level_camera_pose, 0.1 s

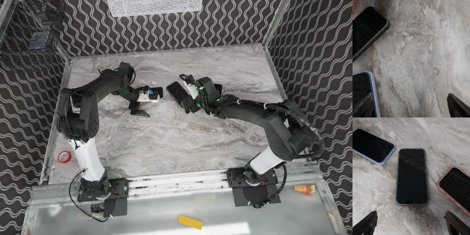R 51 764 490, -40 70 59, 82 0 57, 92. L -136 789 462, 60 80 -5, -18 7 -98, 92. Camera 848, -2 89 46, 100 2 0
R513691373460570559582500557092 L466697365560580495482507402092

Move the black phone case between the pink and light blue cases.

done
